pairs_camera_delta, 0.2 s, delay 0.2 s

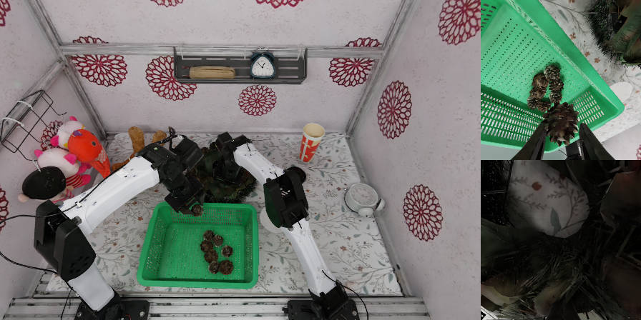R -64 100 994, -27 60 75, 94 35 6, 0. L -135 145 786, 26 62 74, 69 -65 31, 33. Camera 873, 1 -65 -76

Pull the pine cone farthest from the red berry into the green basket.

R: position x=+7 y=+23 z=+18 rotation rx=-2.2 ry=+2.4 rz=-1.8 | L: position x=-15 y=+119 z=+2 rotation rx=-2.3 ry=+0.6 rz=+13.5 grip=-33
